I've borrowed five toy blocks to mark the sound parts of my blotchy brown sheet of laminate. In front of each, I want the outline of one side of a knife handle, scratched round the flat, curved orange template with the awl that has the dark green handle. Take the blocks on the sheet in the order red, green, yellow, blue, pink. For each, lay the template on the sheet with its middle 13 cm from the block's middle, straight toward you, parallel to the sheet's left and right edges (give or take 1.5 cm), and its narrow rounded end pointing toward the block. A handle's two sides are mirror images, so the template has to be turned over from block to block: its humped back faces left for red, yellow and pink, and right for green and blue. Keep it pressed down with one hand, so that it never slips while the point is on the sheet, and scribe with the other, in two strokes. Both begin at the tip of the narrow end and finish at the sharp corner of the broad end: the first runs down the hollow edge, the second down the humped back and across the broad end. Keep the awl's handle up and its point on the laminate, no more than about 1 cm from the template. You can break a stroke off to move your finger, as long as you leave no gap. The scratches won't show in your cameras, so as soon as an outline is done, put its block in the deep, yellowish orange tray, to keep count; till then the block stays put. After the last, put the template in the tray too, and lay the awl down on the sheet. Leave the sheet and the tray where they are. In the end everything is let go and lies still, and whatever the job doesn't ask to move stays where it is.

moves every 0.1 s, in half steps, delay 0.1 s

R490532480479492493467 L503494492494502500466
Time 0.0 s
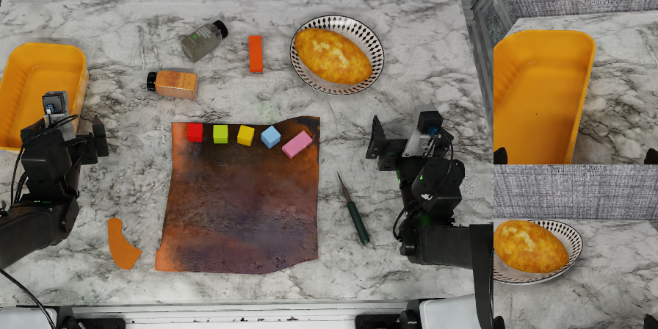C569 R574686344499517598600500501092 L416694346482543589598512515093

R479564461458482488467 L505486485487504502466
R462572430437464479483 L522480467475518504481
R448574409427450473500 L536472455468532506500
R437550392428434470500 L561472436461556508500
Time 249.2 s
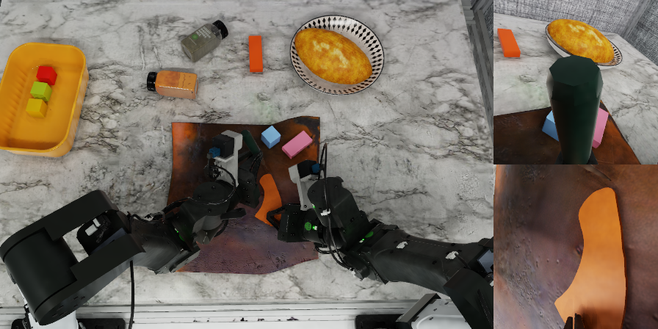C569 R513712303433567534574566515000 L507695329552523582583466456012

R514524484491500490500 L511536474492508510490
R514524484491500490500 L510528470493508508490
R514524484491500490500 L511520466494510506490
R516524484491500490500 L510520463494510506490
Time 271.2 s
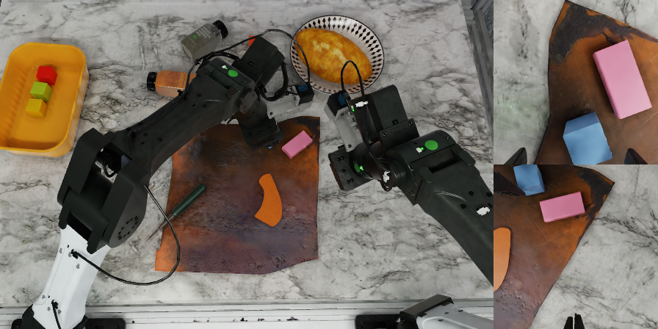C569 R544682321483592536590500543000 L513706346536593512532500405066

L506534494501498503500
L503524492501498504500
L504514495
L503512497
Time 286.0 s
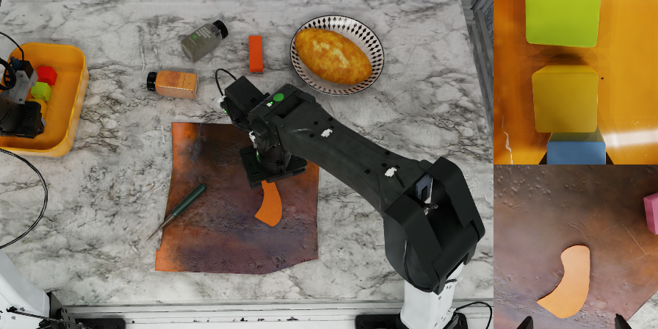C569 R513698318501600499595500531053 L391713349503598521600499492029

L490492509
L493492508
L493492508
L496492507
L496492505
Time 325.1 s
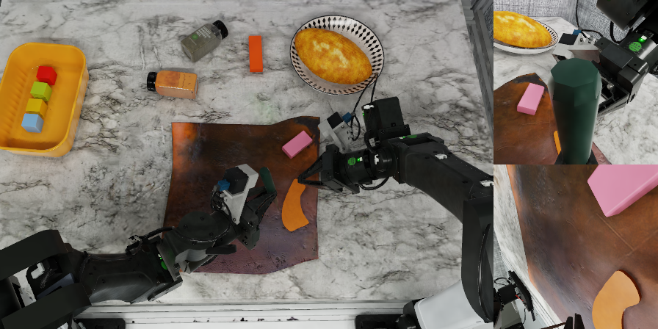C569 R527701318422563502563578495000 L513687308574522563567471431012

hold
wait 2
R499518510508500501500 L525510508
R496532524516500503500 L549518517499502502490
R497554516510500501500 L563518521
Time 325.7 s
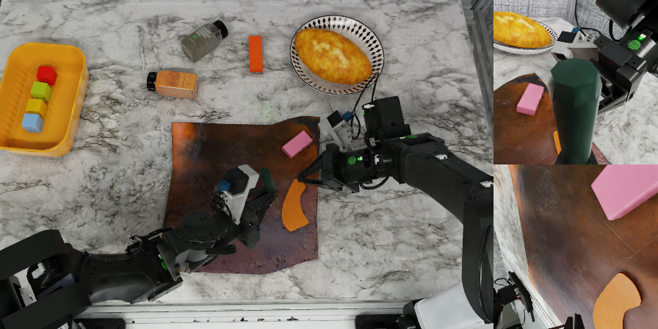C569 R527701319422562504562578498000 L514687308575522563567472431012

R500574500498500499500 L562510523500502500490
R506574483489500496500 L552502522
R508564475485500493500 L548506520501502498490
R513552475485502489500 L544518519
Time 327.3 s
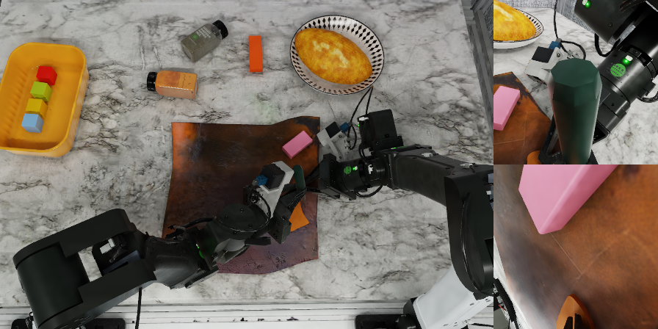C569 R528712318424565504565576495000 L527694311576524560565472429012

R508524484492502493500 L509522467495508509490
R510524484492502491500 L515528467494508511490
R510522484492502491500 L520534471492508510490
R511524485491502490500 L517532474492508510490
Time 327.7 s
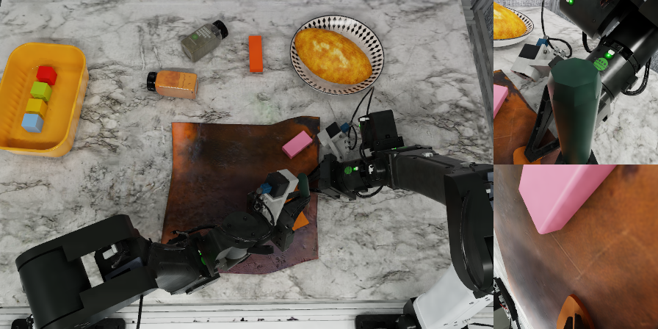C569 R528712318423564504564577495000 L528694308578524559563473427012

R511522485491502490500 L512530477492508510490
R511522485491502490500 L503524478493506508490
R510524484491502490500 L497520478493506508490
R510522484491502490500 L502500488495504503490
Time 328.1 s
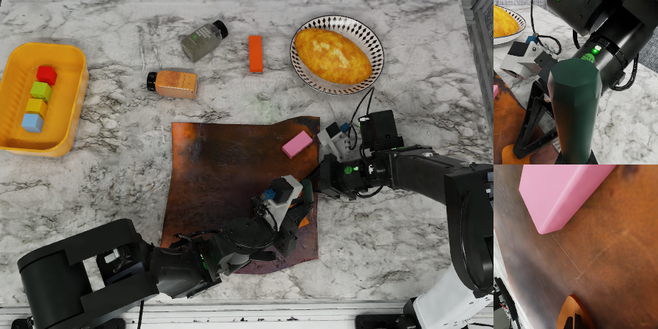C569 R528712318423564504564577495000 L530694305579523557562474426012

R510524484491502490500 L506480502496502499490
R511522485491502490500 L496468505499500496490
R511522485491502490500 L485456506500498494490
R511522485491502490500 L472460508500496494490
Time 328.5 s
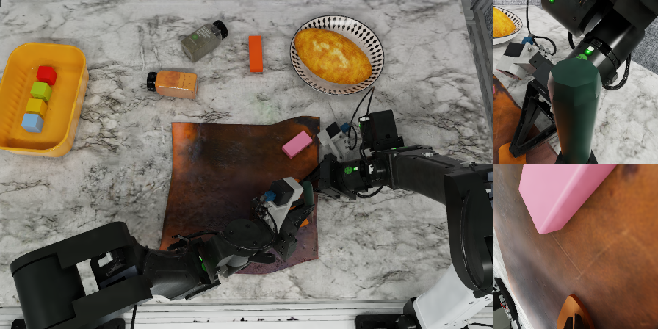C569 R528712318423564504564577495000 L530693304579524556561474425012

R511522485491502490500 L459476514499494497490
R510524484491502490500 L432498534495486503490
R510524484491502490500 L407510551494478506490
R510522484491502490500 L419516578494474504490
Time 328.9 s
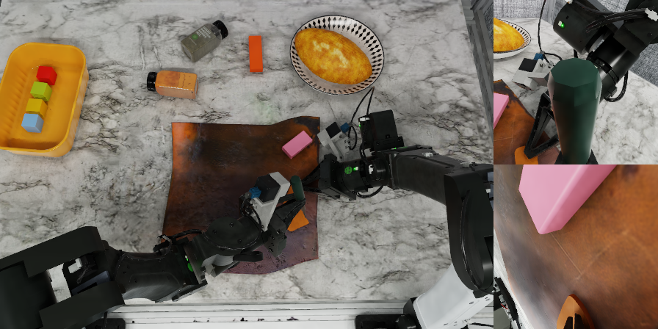C569 R528712318423564504564577495000 L523687305578520559562473427012

R511522485491502489500 L446518598494472504490
R511522487491502489500 L481518607496476501490
R511524485491502489500 L505520611498480499490
R511524485491502489500 L537524599498486499490
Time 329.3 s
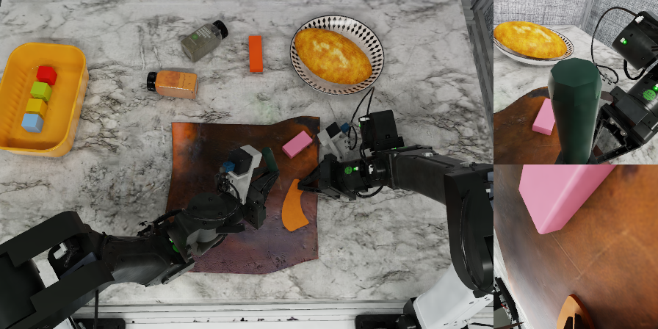C569 R528712318423564504564577495000 L514687317570521569572473436012

R511522485491502489500 L558524585499492497490
R511522485491502489500 L578522558499500496490
R511524485491502489500 L583526536499504497490
R511522485491502489500 L544520502497506501490
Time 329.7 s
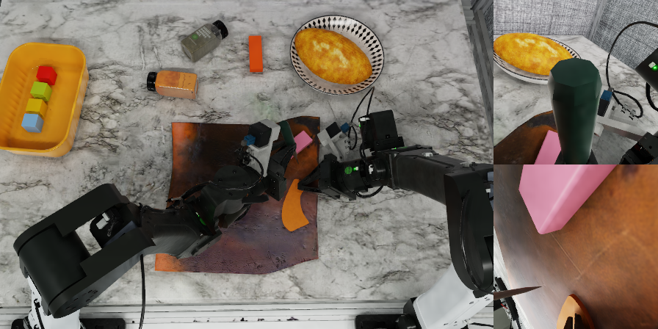C569 R528712318423564504564577495000 L523689332567517572574472439012

R511522485491502489500 L507508479495504503490
R511524485491502489500 L488508473494504504490
R511522485491502489500 L486504478495502503490
R511524485491502489500 L495494490
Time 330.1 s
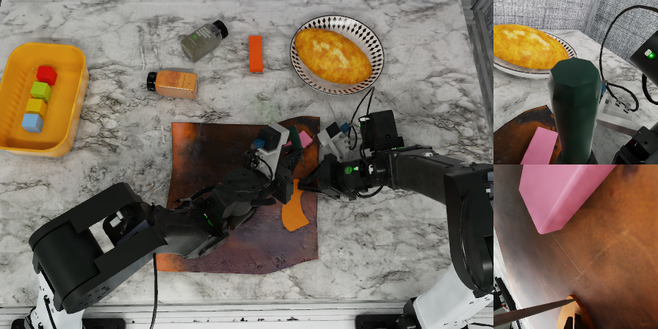C569 R528712318423564504564577495000 L526692330568519571573472437012

R511524485491502489500 L499496491
R511522485491502489500 L498496493497502501490
R511522485491502489500 L497494495
R511524485491502489500 L499492497
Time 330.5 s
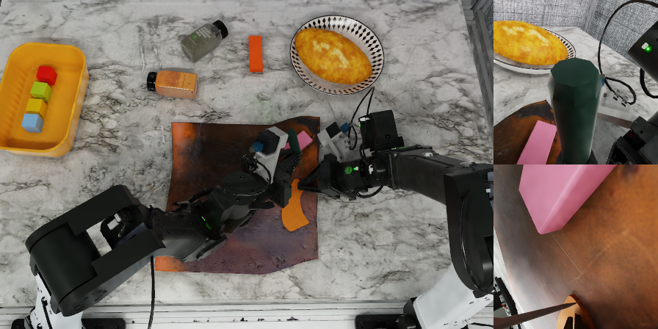C569 R528712318423564504564577495000 L525692328568520570573473437012

R511524485491502489500 L499494497
R511522485491502489500
R511522485491502489500
R511524485491502489500
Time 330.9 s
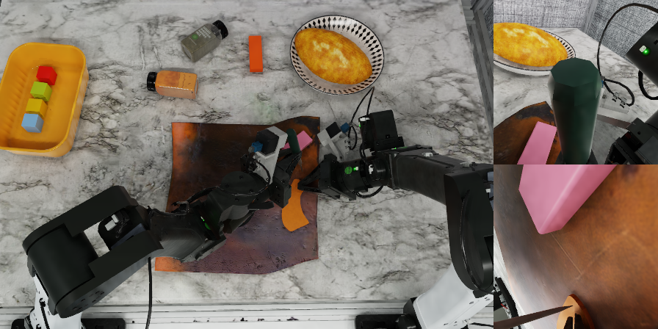C569 R528712318423564504564577495000 L525691328568520570573472437012

R511524485491502489500
R511522485491502489500
R511522485491502489500 L500504500
R511524485491502489500
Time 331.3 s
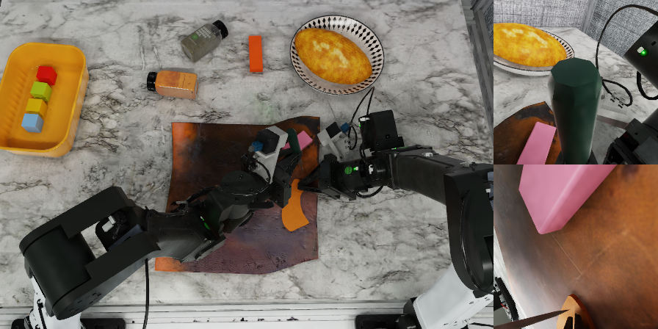C569 R528712318423564504564577495000 L525691328569520570572472437012

R511524485491502489500
R511522485491502489500
R511524485491502489500
R511524485491502489500
R511522485491502489500
R511522485491502489500
R511524485491502489500
R511524485491502489500
R511522485491502489500 L497530497496500505490
R511522485491502489500 L492560493490500511490
R511522485491502489500 L487566494490500511490
R511522485491502489500 L487570496489498513490
R511524485491502489500 L487566496492498512490
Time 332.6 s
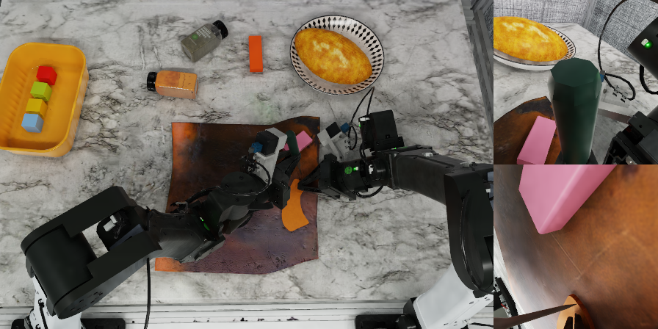C569 R528712318423564504564577495000 L524693327568522569573472437012

R511522485491502489500 L487558496492498512490
R511522485491502489500 L480538504495496509490
R511524485491502489500 L475518511496494505490
R511522485491502489500 L472518509496494507490
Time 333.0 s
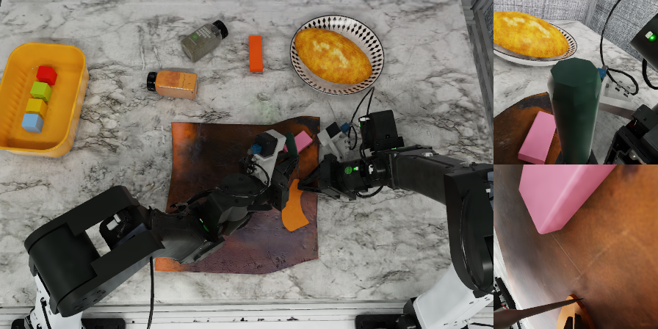C569 R528712318423564504564577495000 L524694327568523569573472437012

R511522485491502489500 L468520508496494507490
R511522485491502490500 L467520504495494509490
R511522485491502489500 L471520499497496509490
R511524485491502489500 L479518487497500509490
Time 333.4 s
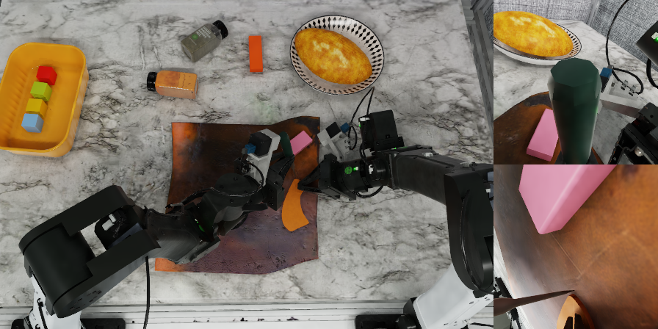C569 R528712318423564504564577495000 L521694327568523570573471439012

R511524485491502489500 L485520476497502509490
R511522485491502489500 L485520470497504509490
R511522485491502489500 L484520467497504509490
R511524485491502489500 L484518467496504511490
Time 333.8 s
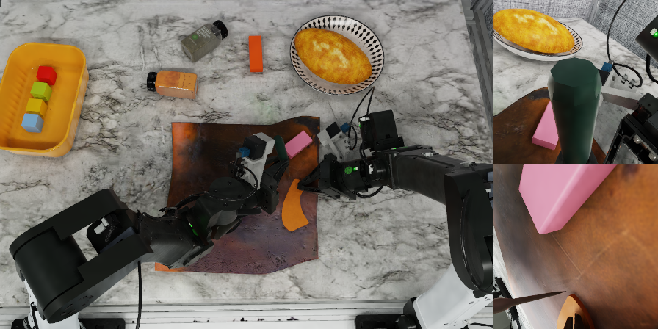C569 R528712318423564504564577495000 L519694325568524570573471439012

R511524485491502489500 L486518466496504511490
R511522485491502489500 L486520466496504511490
R511524485491502489500 L486520466497504509490
R511522485491502490500 L486518468497504509490
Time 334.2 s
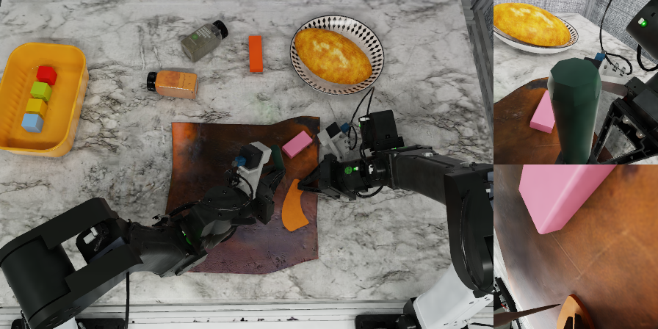C569 R528712318423564504564577495000 L517694321569526568573472437012

R511522485491502489500 L484518467497504509490
R511524485491502489500 L484518467497506509490
R511524485491502489500 L486518468497506509490
R511524485491502489500 L488518466497506509490
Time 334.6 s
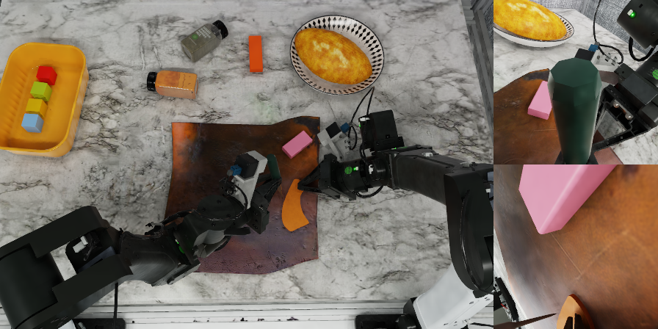C569 R528712318423564504564577495000 L515694316570527566572472436012

R511522485491502489500 L491518463497508509490
R511522485491502489500 L494518462497508509490
R511522485491502489500 L495518465497508508490
R511524485491502489500 L497518465497508508490
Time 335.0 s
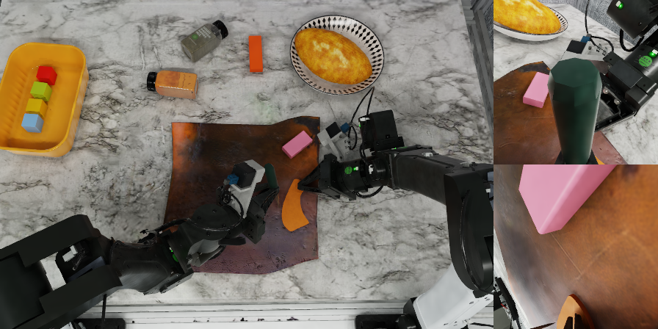C569 R528712318423564504564577495000 L514694312571528564570472434012

R511522485491502489500 L497518465497508508490
R511524485491502489500 L500518462497510508490
R511524485491502489500 L500518462497510508490
R511522485491502489500 L503518465499510508490
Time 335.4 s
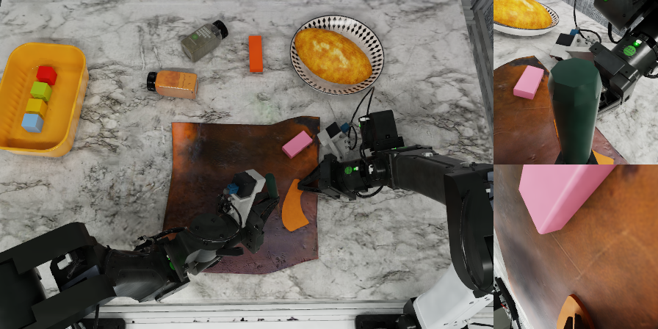C569 R528712318423564504564577495000 L514694306574528561568472432012

R511522485491502489500 L507518466499510508490
R511522485491502489500 L514518471499510508490
R511522485491502489500 L518516472500510506490
R511522485491502489500 L521524475497510508490
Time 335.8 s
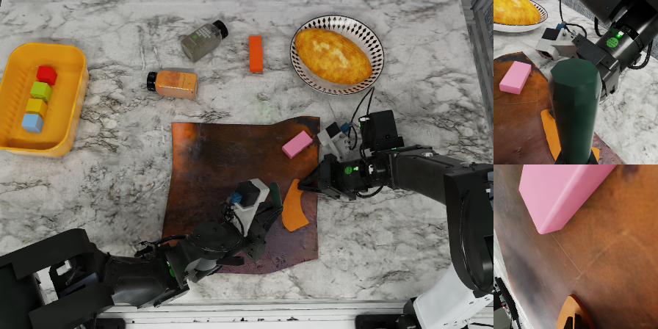C569 R528712318423564504564577495000 L516694302576529558565473429012

R511524485491502489500 L527530477497510509490
R511524485491502489500 L527530482497508508490
R511524485491502489500 L526528485497508508490
R511522485491502489500 L523528489497506508490
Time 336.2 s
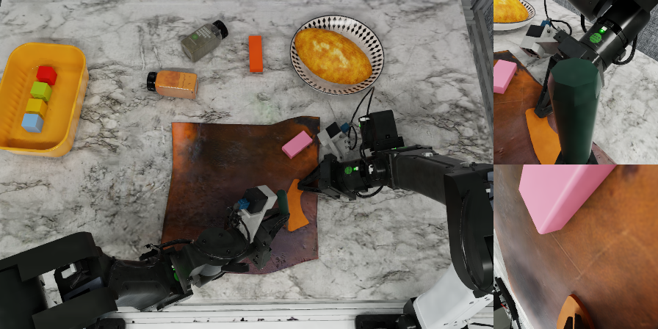C569 R528712318423564504564577495000 L519694299578528555562473426012

R511524485491502489500 L522526492497504508490
R511522487491502489500 L524528498497504508490
R511522485491502489500 L524526504497502508490
R511522485491502489500 L522526516498498506490
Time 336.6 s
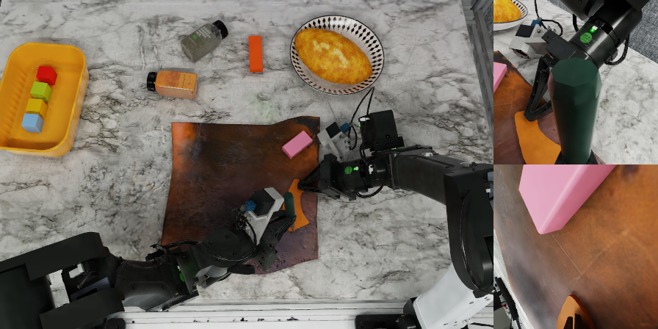C569 R528712318423564504564577495000 L522694299579528554561473425012

R511524485491502489500 L520528528498496506490
R511524485491502489500 L522528528500496506490
R511522485491502489500 L526528523498498506490
R511522487491502489500 L525528521500498506490
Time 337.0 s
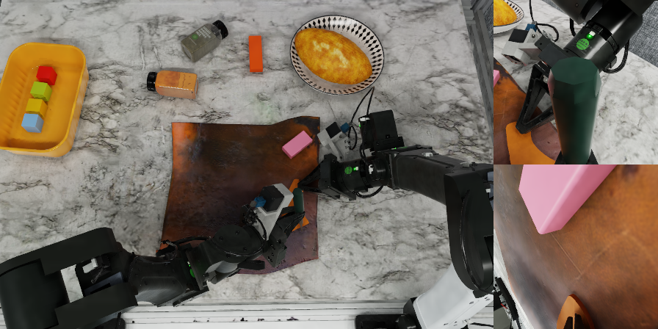C569 R528712318423564504564577495000 L526694301580527554560472425012

R511524485491502489500 L523530520500498506490
R511524485491502489500 L518530523500498506490
R511522485491502489500 L513530523498496506490
R511522485491502489500 L506530525497496508490
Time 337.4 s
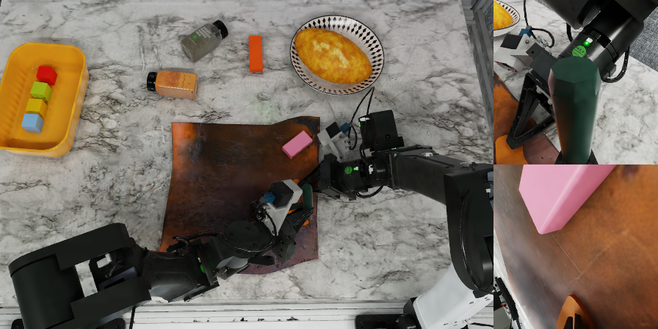C569 R528712318423564504564577495000 L530694302580526555560472425012

R511522485491502489500 L500530525497496508490
R511522485491502489500 L499506523501496503490
R511524485491502489500 L502482520503496497490
R511524485491502489500 L496472513506496496490
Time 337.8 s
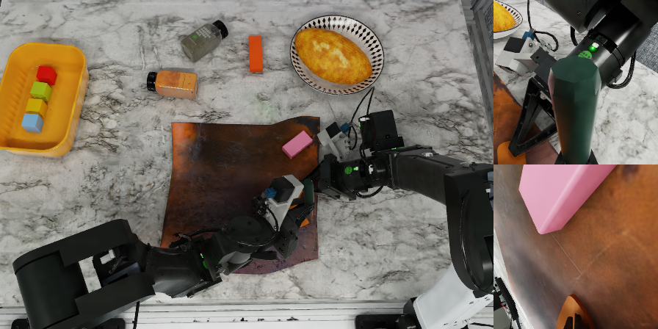C569 R528712318423564504564577495000 L530694304579525555561472426012

R511522485491502489500 L489462509506496496490
R511522485491502489500 L491456501506498494490
R511522485491502489500 L494462492506500496490
R511524485491502489500 L496486494
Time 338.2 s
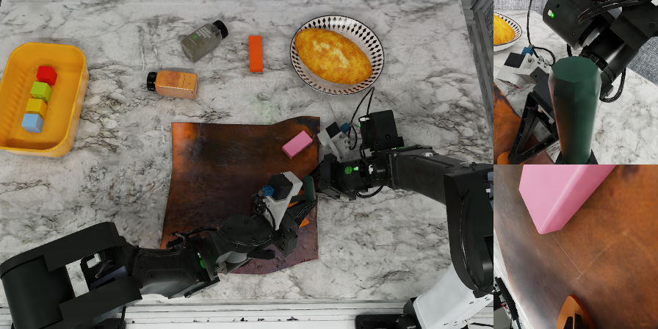C569 R528712318423564504564577495000 L530688304580521556560470425012

R511524485491502489500 L495504496
R511524485491502489500 L494512500
R511524485491502489500 L494510500
R511522485491502489500 L496508501
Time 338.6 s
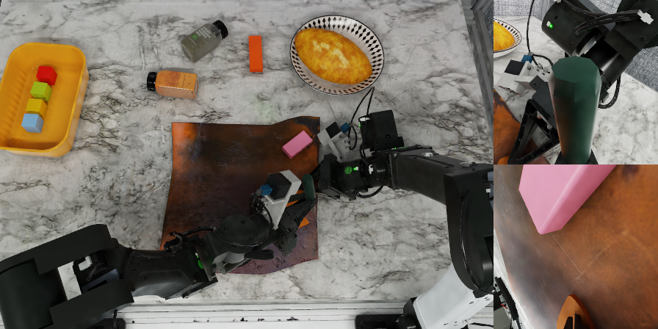C569 R528712318423564504564577495000 L530686304581520556559470425012

R511522485491502489500 L496508501
R511524485491502489500 L496506501
R511524485491502489500 L498504499
R511522485491502489500
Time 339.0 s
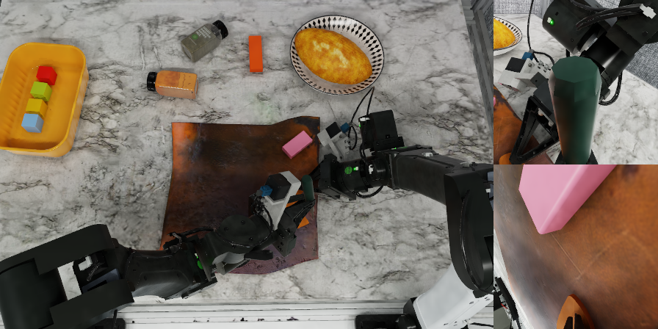C569 R528712318423564504564577495000 L529687304580521556560471425012

R511522485491502489500
R511524485491502489500
R511522487491502489500
R511524485491502489500
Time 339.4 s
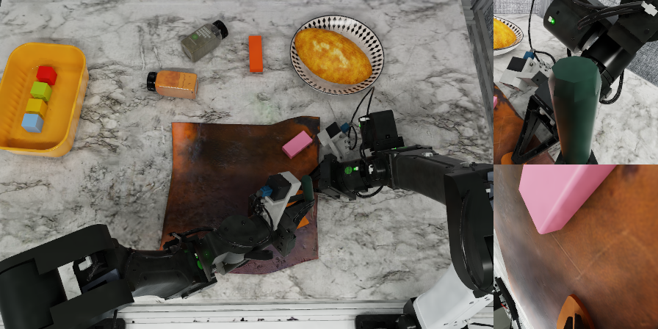C569 R528712318423564504564577495000 L529687304580521556560472425012

R501500496499500497500 L489504494496502507490
R493476508507498504500 L478508490492504516490
R486458510507496511500 L453522484482504536490
R480442510509494516500 L435538480473506554490
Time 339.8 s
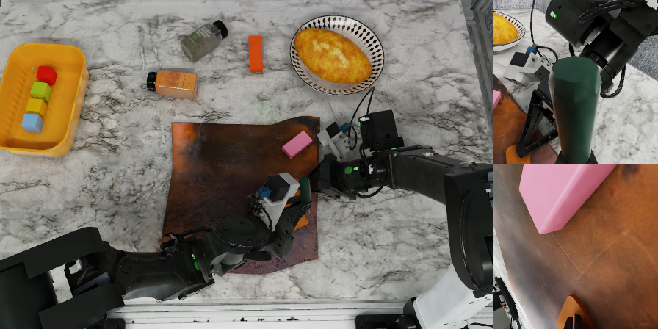C569 R528712318423564504564577495000 L527687303579526556561473426012

R482426502508492515500 L413552471463506574490
R486408497508490515500 L394566469456506588490
R509394499516490503500 L396554469452506592490
R530392498523490493500 L399538466451506589490
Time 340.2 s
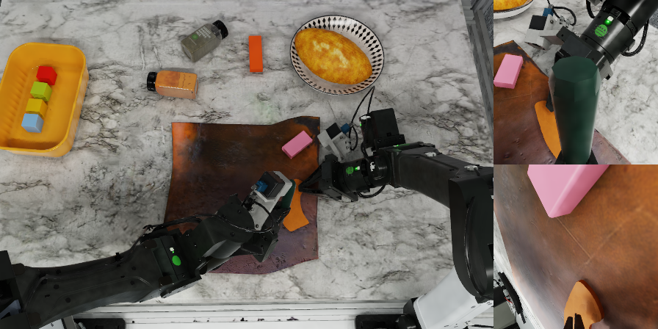C569 R529709316423564501564577495000 L517688300569553549566482427012

R568398506539492473500 L406542466447506588490
R599408514551494454500 L406546464445506587490
R625410525561498436500 L410546468442504584490
R639406532570500424500 L410550466440504583490
